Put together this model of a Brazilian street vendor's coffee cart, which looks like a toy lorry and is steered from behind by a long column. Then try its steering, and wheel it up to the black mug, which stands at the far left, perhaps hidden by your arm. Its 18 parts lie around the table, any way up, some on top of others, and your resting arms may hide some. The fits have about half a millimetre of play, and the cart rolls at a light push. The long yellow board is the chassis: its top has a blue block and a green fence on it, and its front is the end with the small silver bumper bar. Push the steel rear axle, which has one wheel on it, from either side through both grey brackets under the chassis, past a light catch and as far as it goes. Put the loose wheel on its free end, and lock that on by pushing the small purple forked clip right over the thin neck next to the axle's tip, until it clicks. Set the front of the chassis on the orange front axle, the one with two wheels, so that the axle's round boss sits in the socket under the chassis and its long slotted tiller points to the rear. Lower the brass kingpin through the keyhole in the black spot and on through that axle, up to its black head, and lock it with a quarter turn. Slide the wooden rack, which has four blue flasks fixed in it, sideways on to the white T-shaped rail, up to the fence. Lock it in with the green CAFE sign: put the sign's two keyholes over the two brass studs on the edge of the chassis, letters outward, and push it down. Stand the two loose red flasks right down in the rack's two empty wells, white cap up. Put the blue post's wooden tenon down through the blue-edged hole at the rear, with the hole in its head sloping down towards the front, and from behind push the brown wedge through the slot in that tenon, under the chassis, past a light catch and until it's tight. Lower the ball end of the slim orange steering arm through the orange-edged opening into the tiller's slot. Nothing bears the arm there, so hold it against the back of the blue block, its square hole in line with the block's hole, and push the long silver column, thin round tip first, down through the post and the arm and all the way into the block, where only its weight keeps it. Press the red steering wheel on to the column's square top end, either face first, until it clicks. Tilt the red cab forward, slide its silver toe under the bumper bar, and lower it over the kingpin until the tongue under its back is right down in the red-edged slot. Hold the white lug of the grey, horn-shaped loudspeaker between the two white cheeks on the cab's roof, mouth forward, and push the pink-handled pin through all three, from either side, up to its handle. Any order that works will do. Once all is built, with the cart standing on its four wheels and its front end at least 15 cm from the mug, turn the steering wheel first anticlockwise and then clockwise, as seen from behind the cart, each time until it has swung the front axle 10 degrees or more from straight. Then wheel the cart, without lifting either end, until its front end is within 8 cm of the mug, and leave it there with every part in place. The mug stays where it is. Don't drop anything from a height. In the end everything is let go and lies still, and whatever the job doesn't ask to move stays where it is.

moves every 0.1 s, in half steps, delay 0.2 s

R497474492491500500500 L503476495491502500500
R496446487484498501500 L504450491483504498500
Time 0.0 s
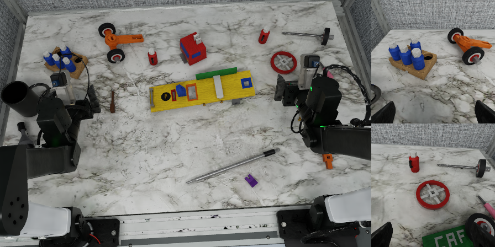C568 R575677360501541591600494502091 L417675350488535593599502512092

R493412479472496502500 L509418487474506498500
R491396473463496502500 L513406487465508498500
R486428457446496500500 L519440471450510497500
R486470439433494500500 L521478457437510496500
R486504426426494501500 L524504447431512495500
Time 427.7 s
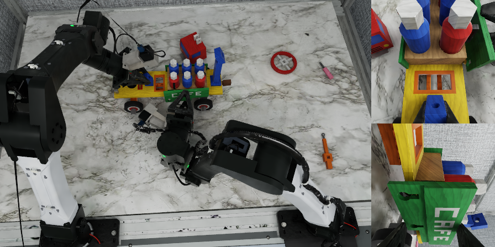C568 R497675343519502598498400502059 L470675356570571502503500400018

hold
hold
R503500499
R502500496498504499490
R504500497
R504500496498506499490
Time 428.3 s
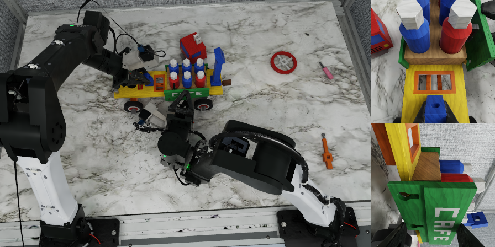C568 R497675343520502598500400502059 L470675356570571502503500400018

R502498496
R500496496
R499496497
R499496497
R498496499
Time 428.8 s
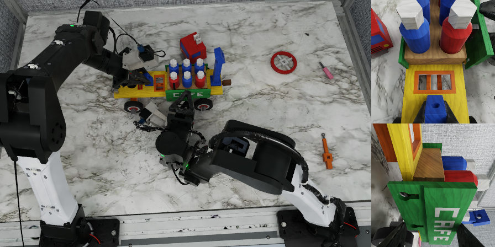C568 R498676343523502597500400502059 L470675356570571502503500400018

R498494499
R500494500
R500494500
R500492500
R500492500
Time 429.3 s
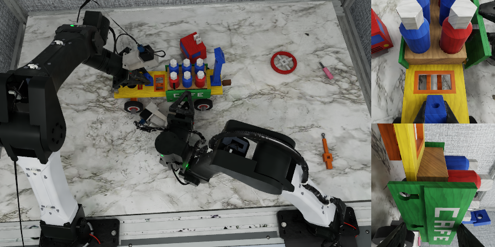C568 R498676343524502597499400503059 L470675356570571502503500400018

R500494500
R500494500
R500494500
R500494500
R500496500
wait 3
R498500499
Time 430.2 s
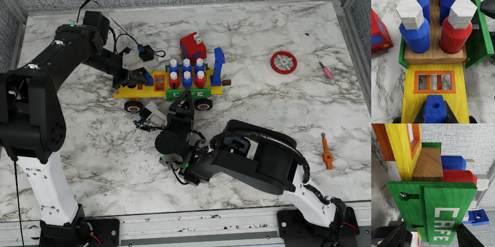C568 R498675343524502597500400502059 L470675356570571502503500400018

R497500496
R497500496
R497500496
R497500496
R496500498
R496500498
R496500498
R496500498
hold
hold
hold
hold
hold
R500502500
R498502499
hold
hold
R501504498
R501504498
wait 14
R502504501
R501504503
R501504503
R502506505
R502504505
R501504507
R500504509
R502504510
R499506511
R499504511
R498504513
R498504513
R497504514
R497504514
R497504514
R496504516
R495504515
R495504515
R494504517
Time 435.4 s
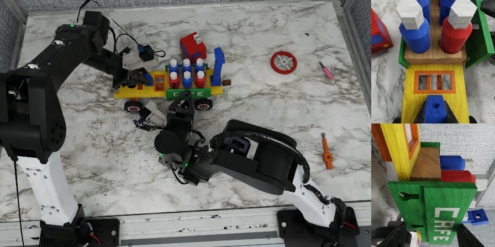C568 R498675344524502597500400502059 L470675356570571502503500400018

R493504519
R493506519
R494504517
R494504517
R496504518
R496504518
R496504516
R496502513
R498500508
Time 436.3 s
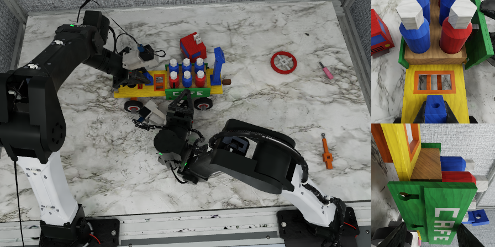C568 R497675345524502597500400502059 L470675357570571503504500400018

R497500496 L500500496
R497500496 L500500496
R497500496 L500500496
R497500496 L500500496
R500500496 L500500496
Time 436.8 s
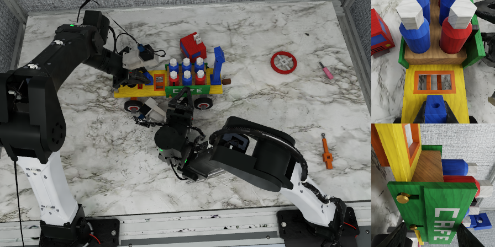C568 R497675346523502597500400502059 L470675357570571503504500400018

L500500496
hold
L500500496
L500500496
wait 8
R501506498
R501510498
R501516498
R501520498
R501524498
R499522497
R501520498
R500524500
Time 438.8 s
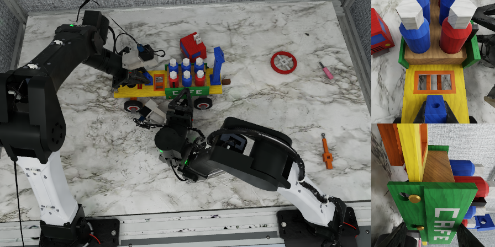C568 R497677346523502597500400502059 L470675357570571503504500400018

R501524498
R501524498
R501524498
R501524498498500495490
R501524498499500493490
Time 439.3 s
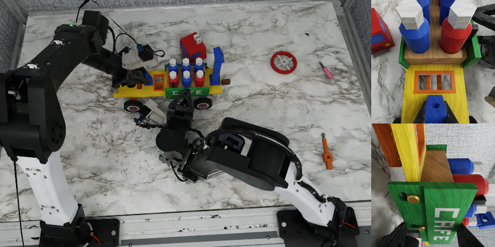C568 R497678346523502597503400501059 L469675357570571503504500400018

R501524498499500493490
R503524499497500492490
R503522499496500494490
R503524499495500493490
R503524499495500493490
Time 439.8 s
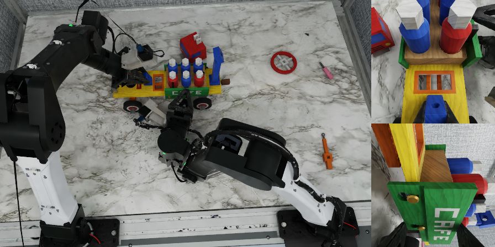C568 R497678346523501597503400500059 L469675357570571503504500400018

R501512498497500496490
R499498497500500500490
R499500497500500500517
R499500497498500499517
R499500497500500500515
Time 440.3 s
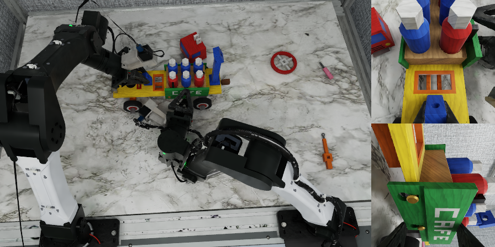C568 R497678346524501597504400500060 L469675357570571503504500400018

hold
R499496497
R499496497
R494496472
R488498447
R483490431
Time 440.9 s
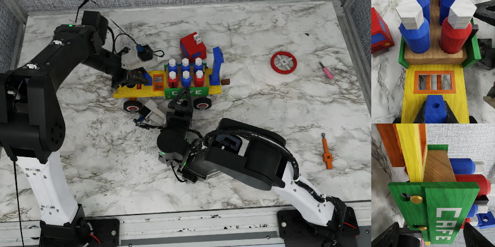C568 R497678346524501597503400500075 L469675357570571503504500400018

R486482430
R496454453 L502500501500500500517
R505428476499504502500 L500500500500500500517
R507418490500504504500 L502500501501500498515
R510396498502504510500 L486486515509500500500
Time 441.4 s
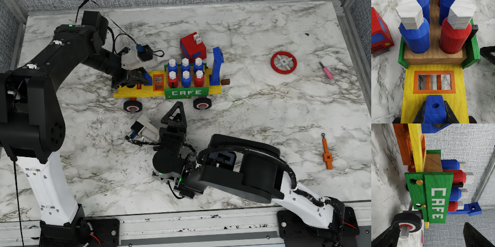C568 R493676334522501598501400500075 L469676355570571500504496400033

R511394501503502508500 L472476515509500500500
R514398503 L462464514508500502500
R514426503 L466464514511500501500
R522426509 L462458517513500502500
R529422514499500497500 L460456518513500500500
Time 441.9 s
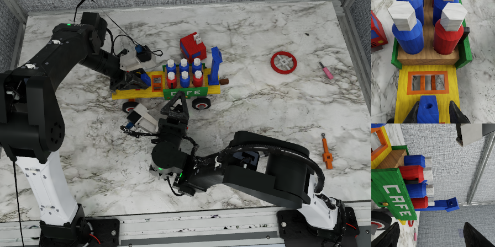C568 R494658334524500597507400499075 L467674354570571499504494400034

R536408518 L455450518513500500500
R527422518 L463458520513500500500
R539416524501498503500 L448444510514490503500
R553410533 L431430499515482505500
R578396541 L411416482514468507500
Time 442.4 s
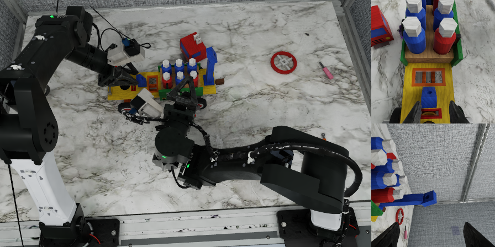C568 R499644336526500597507400498075 L461668353570571500506494400034

R594386545 L397416469511458510500
R589408537499496502500 L410440466506458510500
R576438531496494498500 L425462472504462511500
R567460527494492495500 L436478477501464512500
R545480518492490494500 L448494492501472512500
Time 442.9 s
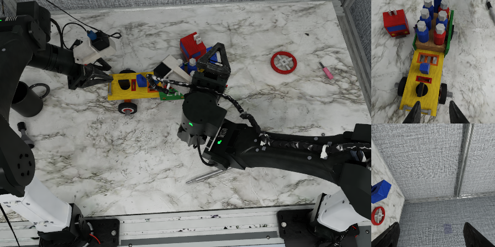C568 R517624344530500596510401497075 L447650344568571519528499404034

R554480513493492496500 L447492494503472513500
R562478511493492501500 L445492488503470513500
R579476512492494503500 L440488481504466513500
R564478510494496504500 L447488494507472513500
R563486504493494505500 L449490495510472512500
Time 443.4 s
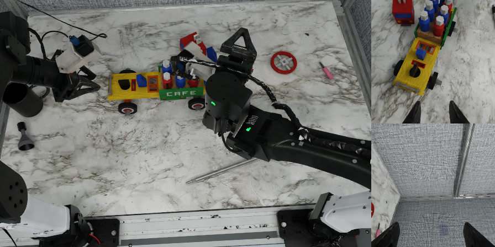C568 R529620348529503596507400501075 L441647336563573526544494410034

R566498502489494504500 L448496492508470511500
R576500500487494504500 L445498486505466512500
R565496499490496506500 L451492496507472513500
R553502493490496506500 L456494503509476513500
R542514492488494505500 L459502506507478513500
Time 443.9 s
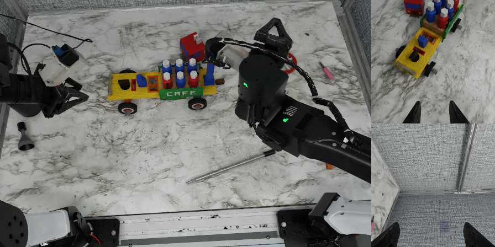C568 R544617350531508595510401505075 L436644328557574536558495419034

R541518489488496505500 L459506506505478512500
R541512489492498507500 L459502511508480511500
R532506489494498508500 L460500513510482512500
R528504489495496506500 L462502517510484512500
R525504490496496507500 L464500518509486513500
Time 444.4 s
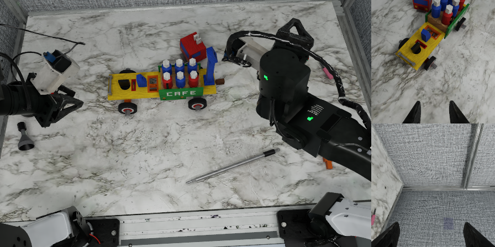C568 R551619350531514594512401511075 L434644324553574540566493425034

R525502490496498507500 L464500518509488513500
R522502491497498505500 L463500520511488514500
R522500491497498505500 L462502517510488512500
R518498491499498506500 L465500521510490512500
R513496491501498507500 L468500524510490512500
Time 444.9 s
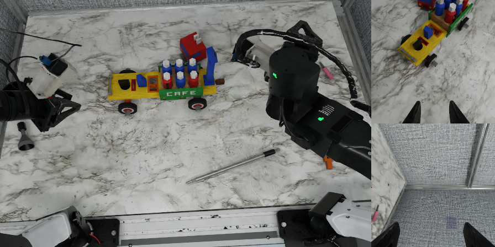C568 R555620349530518594512402515075 L433644322551575543570494428034

R509496491502498505500 L470500525510492512500
R508498493 L471500526509494513500
R508496493 L471500528511494514500
R508494493 L471500528511496514500
R505492494 L474498525510496512500
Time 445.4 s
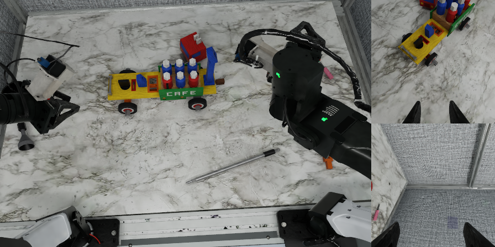C568 R556621349530519594513402515075 L432644322550575544571494430034

R504496497 L479498519507498508500
L488498514504498504500
L494500508
L497498505
hold
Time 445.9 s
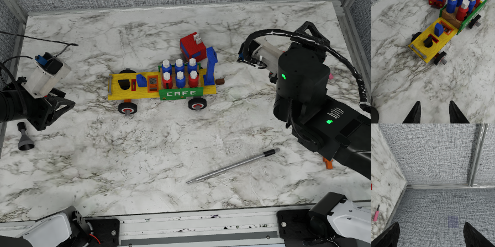C568 R557620348529518594515402514075 L429644325545576548573500432034

hold
hold
hold
hold
hold
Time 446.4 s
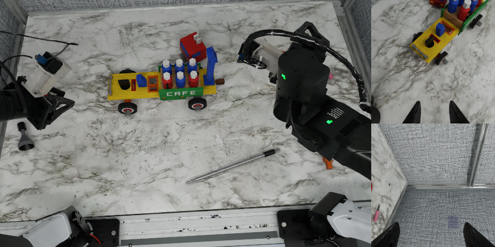C568 R557620348529518594515402514075 L428644325545575548573500432034

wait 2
R527510491494502504500 L496502485500492500500
R555522483487504509500 L490502471501482498500
R577530476483506512500 L485506454501472498500
R555524478486504511500 L488508461499476497500
R545536473483502512500 L488512465499474497500
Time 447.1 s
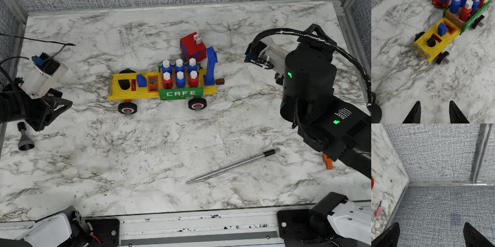C568 R563621347531522593518403517075 L427643323543575551576501435034

R544548470479502514500 L487520467497472496500
R557556461476504517500 L486526457496466496500
R545540469481504515500 L487518469499472497500
R536544464480504517500 L490512484498482499500
R535554461479506521500 L495512497496490498500
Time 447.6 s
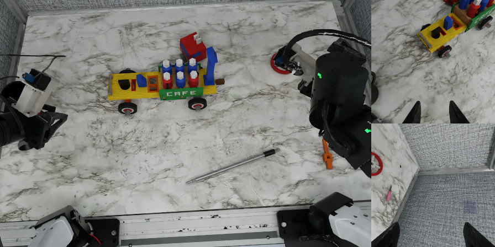C568 R577627341535534587528407525075 L425644315534574559586501449034

R544562453475508523500 L496514500496494498500
R547566445473512527460 L497514501
R538568441474512530460 L497514501
R527566446475510528471 L498512499
R523570445474512530491 L498506499
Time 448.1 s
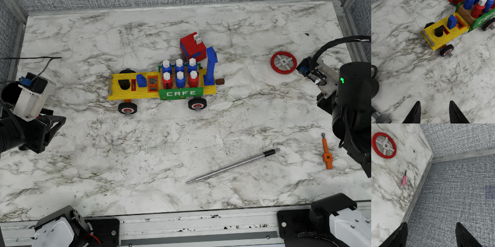C568 R587636332537549579543416532036 L424645314532574559588500452034

R520570441474514534495
R513558451478512527500
R509560446478514531500
R508566444476518535500
R509574437475522541500
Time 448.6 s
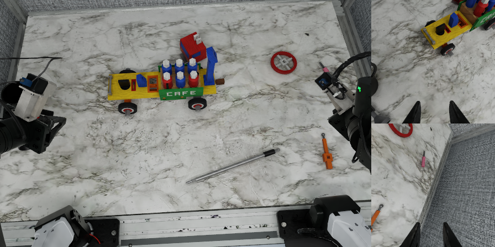C568 R593647323535564568560429536027 L424646314532574559588500453034

R505574436474526543500
R494570441476524544500
R487566445478526545500
R485564450478526545500
R482562455480528546500
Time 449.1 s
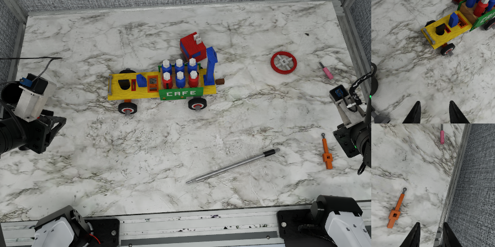C568 R597659311530580552582450530027 L424646314531574559588500453034

R482562464480528546500
R480564472479530547500
R483566485479530547500
R483566494481530547500
R485546499488520534500
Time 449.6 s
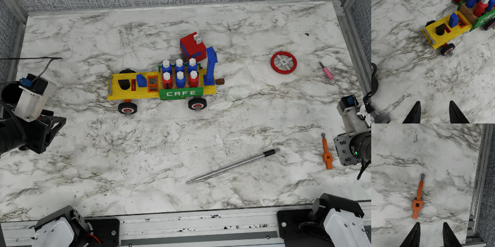C568 R597670305517592536596476514027 L424646314531574559588500453034

R487536512495512524500
R492528521498508517500
R496530522499506515500
R496528521497506514500
R498524517499504511500
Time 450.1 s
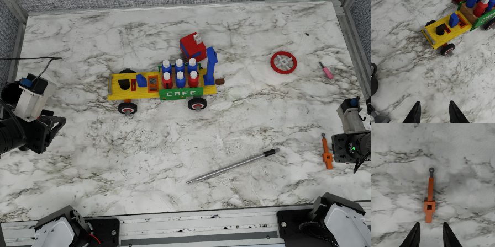C568 R596679306506596527600493504027 L424646314531574559588500453034

R496518516500504509500
R497518514500502509500
R496518512497502510500
R497520510497502510500
R495516506498502508500
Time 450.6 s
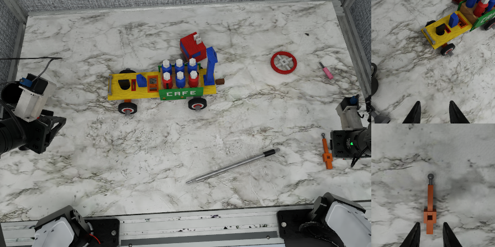C568 R597683308503597525600497500027 L424646314531574559588500453034

R494510504499500506500
R493506501499500506500
R491504500499498506500
R492504498497498505500
R492504498497498505500
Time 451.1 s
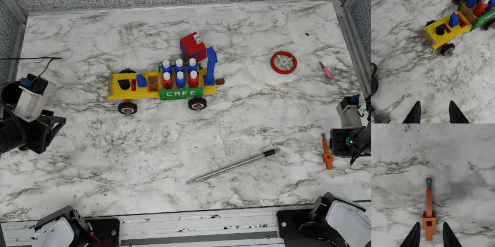C568 R598685309502597525600498498027 L424646314531574559588500453034

R492504498
R494502499
R496500498
hold
hold
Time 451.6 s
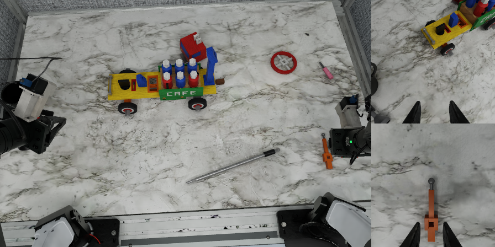C568 R597685309500597525600500499027 L424646314531574559588500453034

hold
R500516504
R499530511
R501530512
R502528514
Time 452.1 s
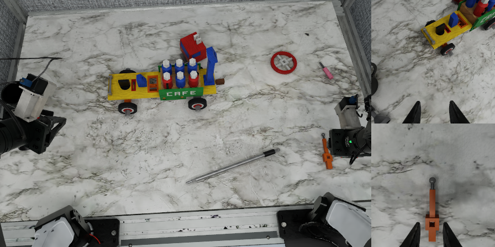C568 R597687309499597523600501499027 L424646314531574559588500453034

R505522518507502495500
R504524520507500495500
R505522516504502496500
R508514515504502496500
R509512513504502496500
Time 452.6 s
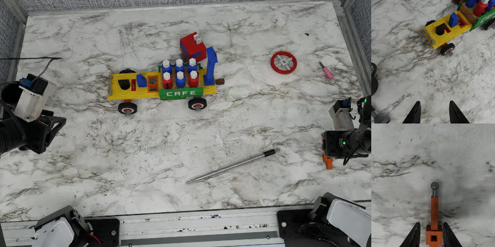C568 R596693310498597523600502499027 L424646314531574559588500453034

R505514512504500496500
R504518509
R504518509
R504512509
R504506509
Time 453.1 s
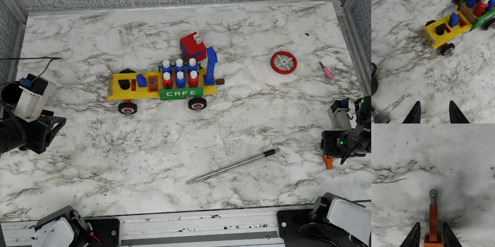C568 R596695311498597523600502499027 L424646314531574559588500453034

R504504506
R504502504
R504504502
R504502502
R504502500
